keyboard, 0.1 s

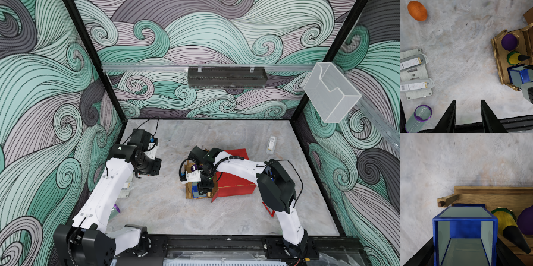R 1 817 362, -28 96 -10, -10 7 99, 64. L -198 683 382, 5 94 34, 99 0 -15, 34. Camera 884, 0 76 65, 100 0 0

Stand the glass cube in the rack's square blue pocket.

R> f1 w1 x11
